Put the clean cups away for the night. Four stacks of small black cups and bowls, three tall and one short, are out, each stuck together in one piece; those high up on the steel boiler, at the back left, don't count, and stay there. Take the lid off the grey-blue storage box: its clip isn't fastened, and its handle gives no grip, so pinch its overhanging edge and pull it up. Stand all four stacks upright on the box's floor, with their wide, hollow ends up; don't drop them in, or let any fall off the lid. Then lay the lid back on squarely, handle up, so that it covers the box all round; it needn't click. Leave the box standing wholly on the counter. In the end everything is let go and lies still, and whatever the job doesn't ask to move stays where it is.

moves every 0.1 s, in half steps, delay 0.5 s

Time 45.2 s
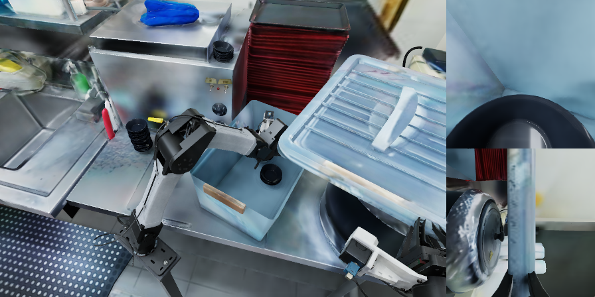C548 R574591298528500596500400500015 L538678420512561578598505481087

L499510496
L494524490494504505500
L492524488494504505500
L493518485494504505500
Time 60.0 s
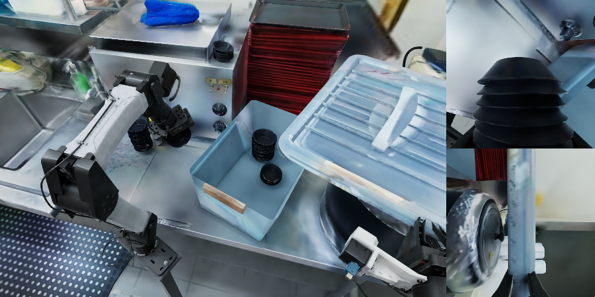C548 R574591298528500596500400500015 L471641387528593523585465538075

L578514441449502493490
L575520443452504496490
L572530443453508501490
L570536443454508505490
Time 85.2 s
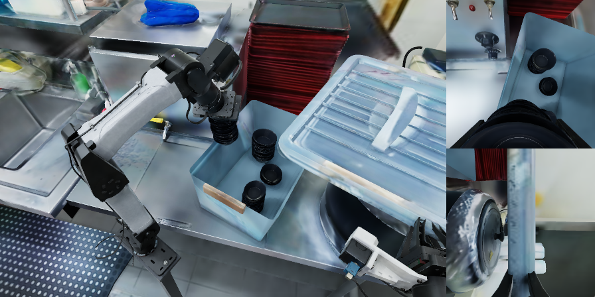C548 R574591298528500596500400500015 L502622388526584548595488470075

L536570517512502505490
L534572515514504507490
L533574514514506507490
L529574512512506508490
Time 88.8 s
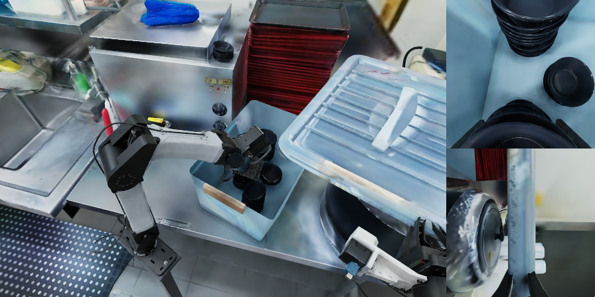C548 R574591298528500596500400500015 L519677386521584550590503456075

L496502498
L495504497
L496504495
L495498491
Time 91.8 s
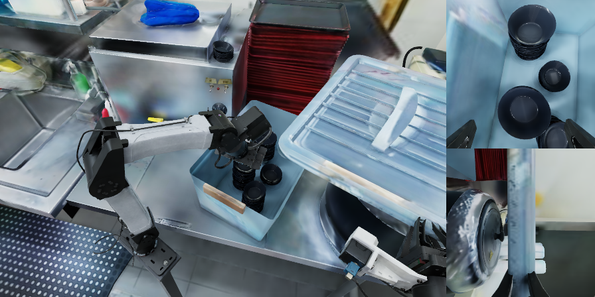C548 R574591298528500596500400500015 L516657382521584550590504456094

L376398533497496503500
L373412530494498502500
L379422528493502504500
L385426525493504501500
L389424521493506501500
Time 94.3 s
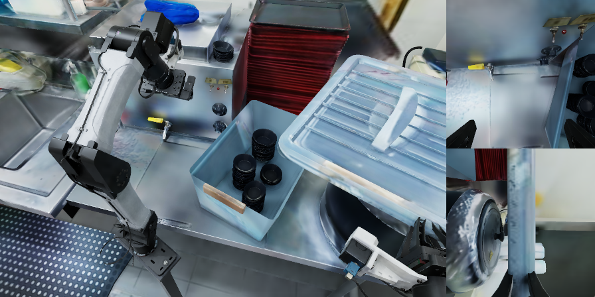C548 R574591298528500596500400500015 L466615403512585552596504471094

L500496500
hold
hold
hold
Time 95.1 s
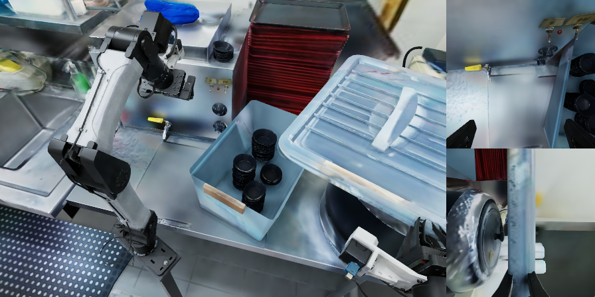C548 R574591298528500596500400500015 L466614403515584552595502469094

R437514546508500501490
R441514542508504501490
R449514539508510501490
R466516537508516503490
R481520533508524503490
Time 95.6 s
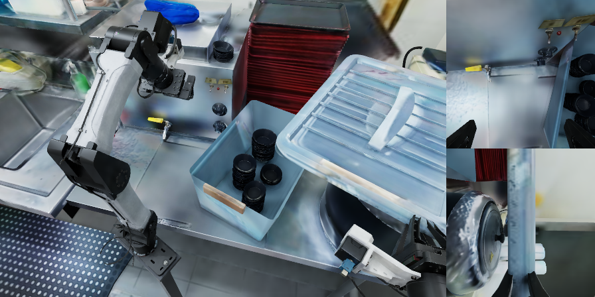C548 R571592300528500596500400500015 L466614403515584552595502469094

R484520530508528501490
R487512527510532497490
R493502522515536493490
R496494520519536492490
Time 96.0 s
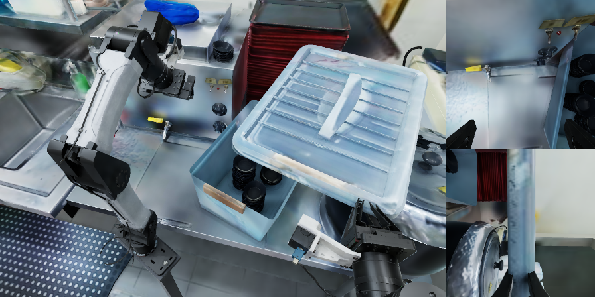C548 R554594309516497599498400497015 L466614403515584552595502469094

R497484518526538491490
R499466517533536493490
R492458518539530496490
R489458518543526500490
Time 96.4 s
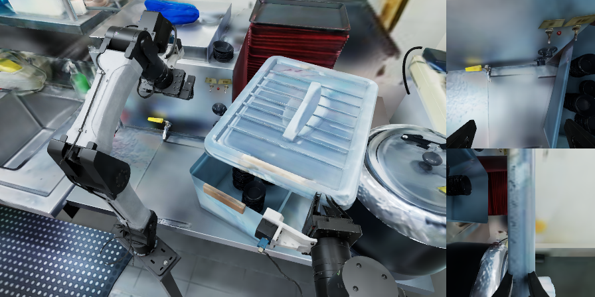C548 R541603317510502599502400502015 L466614403515584552595502469094

R487460516542524506490
R482472513539518509490
R479480510539514511490
R480482507537512513490
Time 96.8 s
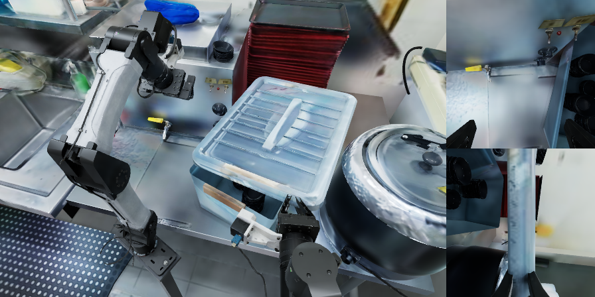C548 R532615323514507599495400508015 L466614403515584552595502469094

R484492503534508515490
R489496499533504517490
R493500495531502518490
R499480493531502518490
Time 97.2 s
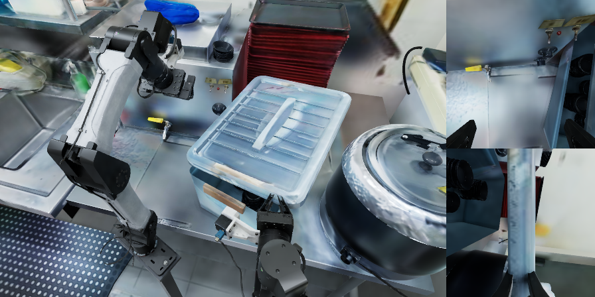C548 R526622327518503598490401505015 L466614403515584552595502469094

R500472494528502518490
R500466494527502519490
R499474493524502519490
R498480494520502517490
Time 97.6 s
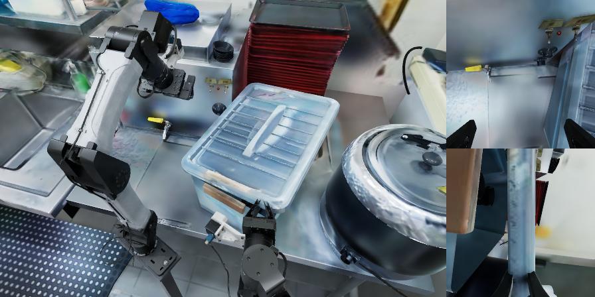C548 R521633330518502598488401504015 L466614403515584552595502469094

R499480496519500516490
R502476496520502517490
R502474496520502517490
R500478497517502517490
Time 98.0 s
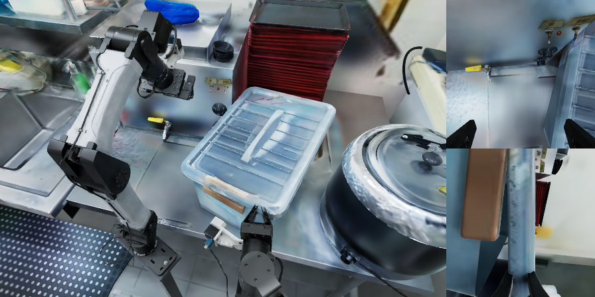C548 R520638330518500598489401502015 L466614403515584552595502469094

R499480496516500515490
R500480494515500514490
R500478494515500511490
R499476496515500511490
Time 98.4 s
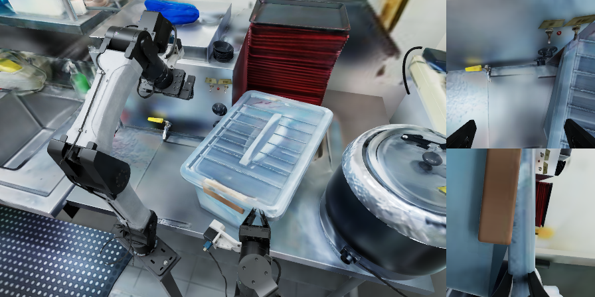C548 R519641330518501598490401503015 L466614403515584552595502469094

R499474496513500510490
R499474496513500510490
R499472496513500510490
R499472496513500510490
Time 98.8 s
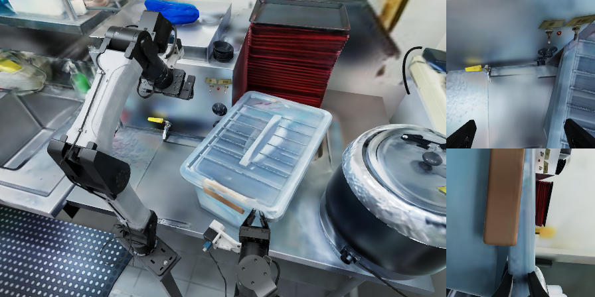C548 R519643330518501598492400502015 L466614403515584552595502469094

R502474496513500510490
R503474497513502510490
R503474497512502508490
R503476497511502506490
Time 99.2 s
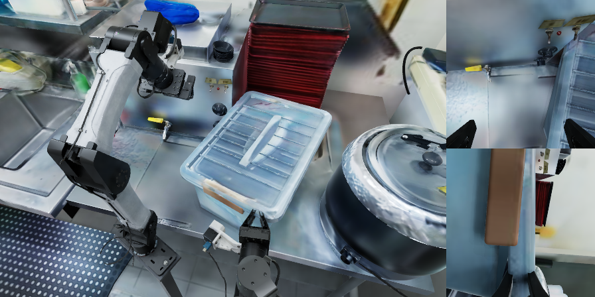C548 R519643330518501598493400502015 L466614403515584552595502469094

R502484499507500505490
R500492500
hold
hold
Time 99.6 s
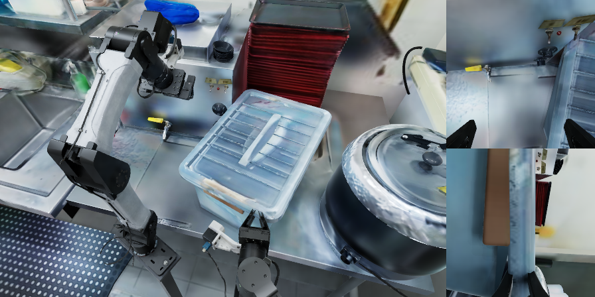C548 R519642330518499598494400500015 L466614403515584552595502469094

hold
R500514500497500500490
R500526500494498500490
R500538500493498501490
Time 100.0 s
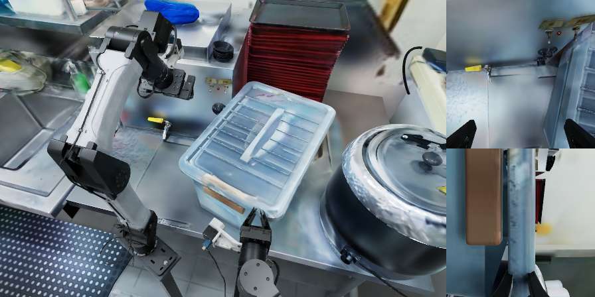C548 R519639329519495598497400496015 L466614403515584552595502469094

R498542501490498501490
R498534501493498501490
R498528504493498501490
R500528503493498501490
R497528503493498501490
R498530501489498502490
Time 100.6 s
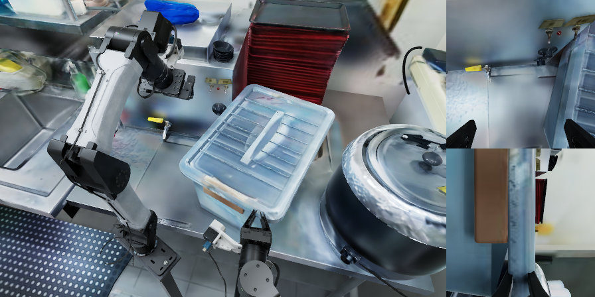C548 R520642329519497598497400497015 L466614403515584552595502469094

R498534501483500502490
R500540503479500500490
R497540503479498497490
R498540504479500494490
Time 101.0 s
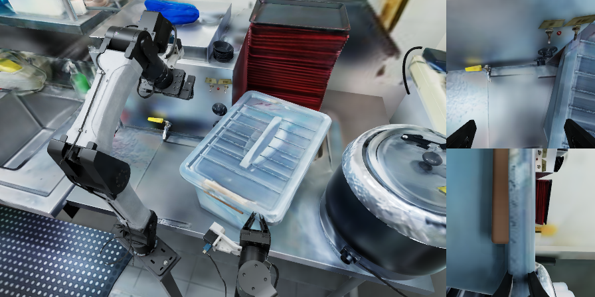C548 R519645329518499598498400499015 L466614403515584552595502469094

R498540504479498491490
R498540504479498491490
R498540504479498491490
R494540505481498490490
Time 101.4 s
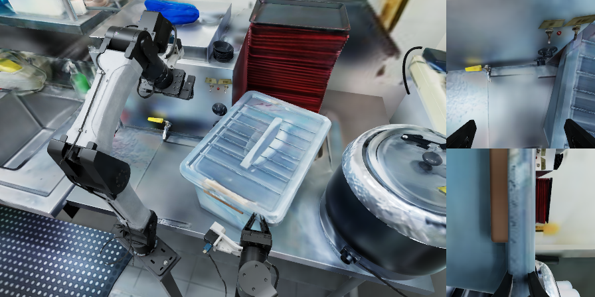C548 R520645329518500598502400499015 L466614403515584552595502469094

R495540504481498490490
R496536501484498490490
R497534500484498490490
R497534500485498492490
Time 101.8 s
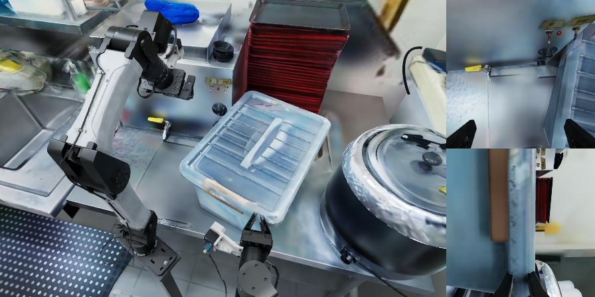C548 R520645329518500598504400500015 L466614403515584552595502469094

R497534500485498492490
R499534498487498490490
R499534498488498492490
R499532498488498492490
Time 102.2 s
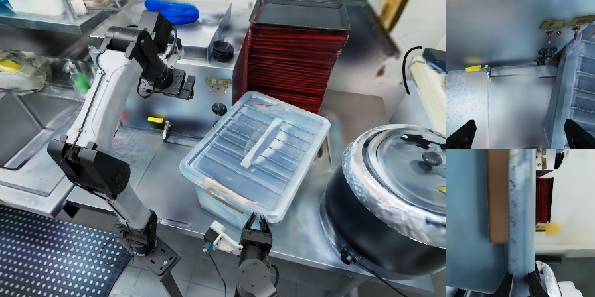C548 R520645329518501598504400500015 L466614403515584552595502469094

R499530498488498492490
R499528498489498494490
R499528498489498494490
R499524498492498494490
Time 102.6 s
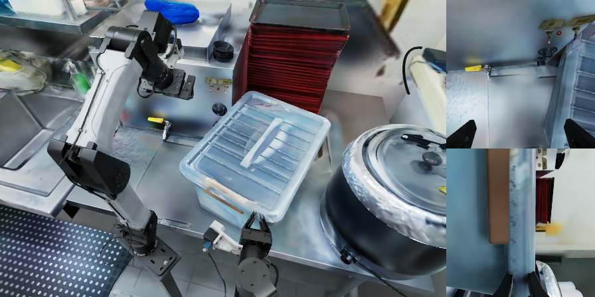C548 R519645329518502598504400501015 L466614403515584552595502469094

R499522498492498494490
R499522498492500494490
R499522498492500494490
R500522500492500494490
R502522499492500494490
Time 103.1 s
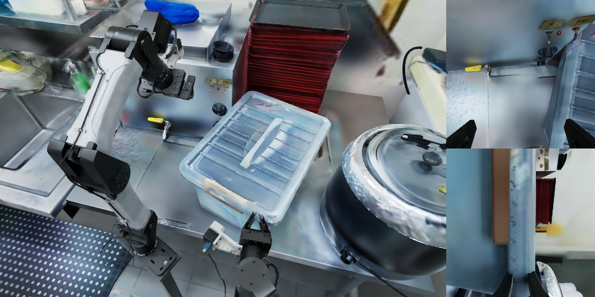C548 R519645329518503598504400502015 L466614403515584552595502469094

R502520499492500494490
R499520498492500494490
R499520498492500494490
R499520498492500494490
R502520499492500494490
R502520499492500494490
R502520499492500494540 L525508492497508503500
R499520498492500494540 L551514483494516505500
R499504480499500496536 L573526474491524505500
R497468463512502505507 L577534473488524508500
R498464452512504505500 L567538480488520508500
R500462445514508507500 L568538481488520510500
R509456443515514508500 L570540480488522510500
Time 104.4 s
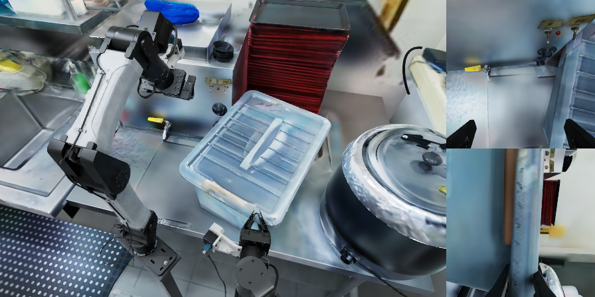C548 R519650329517508598501400508039 L468614403516584552595502467094

R515438447521520516500 L567538480489520509500
R524426466525524523500 L568536478489522509500
R532426485526526528500 L568536478492522509500
R531420497529524531500 L568534478492520509500
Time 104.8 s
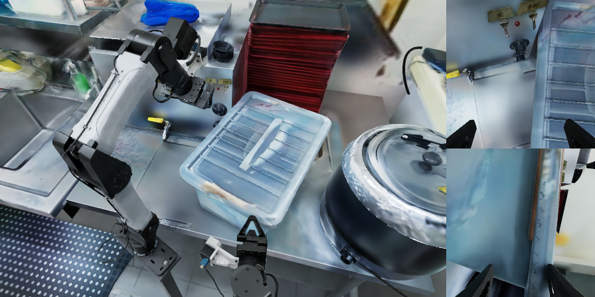C548 R516654323511514598494401514061 L481618397522587545588502453094

R523412502530520535500 L571534478492522509500
R518410503531518536500 L572532480494522508500
R515412503531516536500 L572528483494520505500
R511414504531514536500 L574524481495522504500
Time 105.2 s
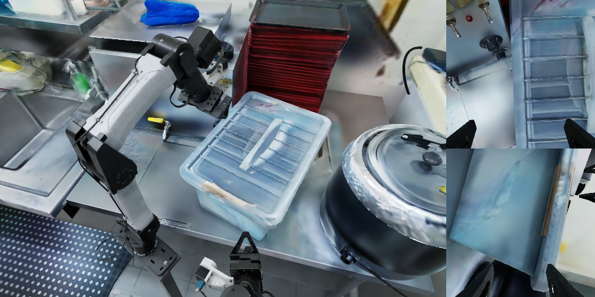C548 R513658316509518598485403519061 L493623393524590537581503441094

R507426505527510535500 L578524480495524504500
R501444504521506527500 L577522482497524503500
R498458504517502523500 L579528482497524503500
R497470503513500518500 L578532483497522503500
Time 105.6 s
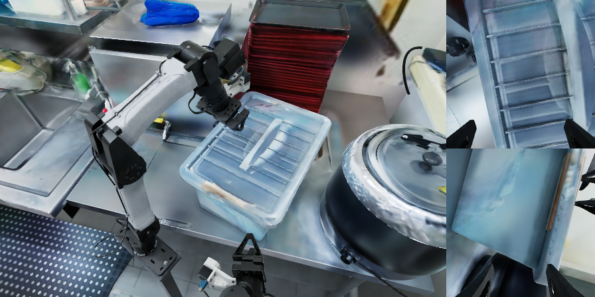C548 R516657315514517598484403519061 L504630388524593529572503431094

R494478502509500513500 L576530485496522501500
R496486501508500509500 L556520491497516500500
R496492501504498505500 L536512498499510498500
R496498501 L523506502500506497500
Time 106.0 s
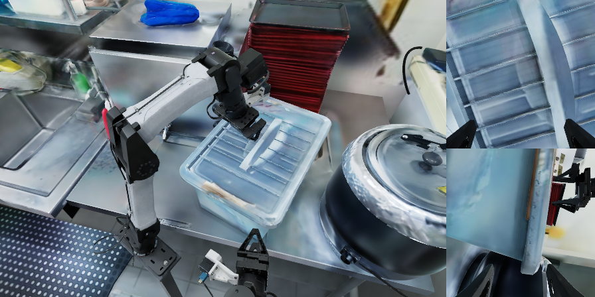C548 R518650315518511598494401512061 L515635384523595523564503423094

R497504503 L518516503498506501500
R498506501 L517528501495506504500
R498506501 L513536500494506508500
R498506501 L511536498494504508500
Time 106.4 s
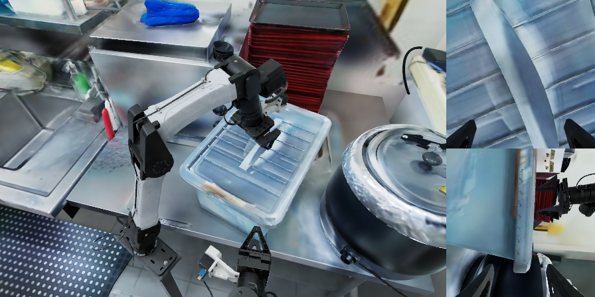C548 R517647316518507598500400507061 L525640381523596519557502418094

R498506501 L507534496494504508500
R500506500 L505532496495504507500
R500506500 L505532496495504504500
R500506500 L506532498497504503500
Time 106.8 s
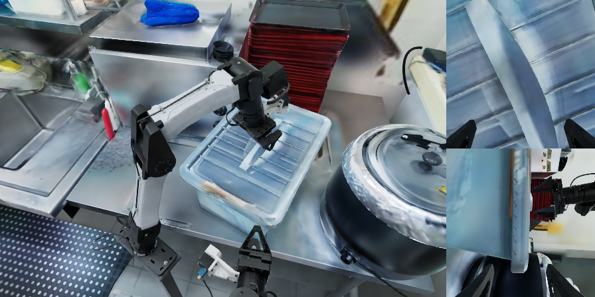C548 R517646316518506598502400506061 L526642382522596518556502417094

R500506500 L507528499
R502504499 L506524498
R502504499 L507522496
L506518498
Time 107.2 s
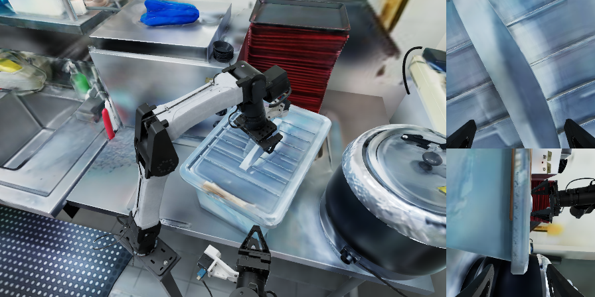C548 R517646316517506598501400506061 L526645382520597516556502417094

L505518496495504504500
L503518495495504504500
L502518493495504504500
L502518493495504504500
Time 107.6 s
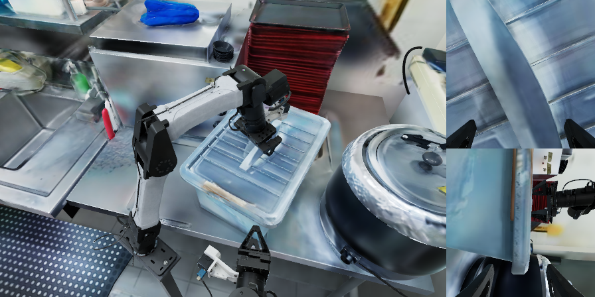C548 R517647316517507598500400507061 L526647382520597517556503417094

L502518493495502504500
L500518494495502504500
L500518494494502505500
L500518494494502505500
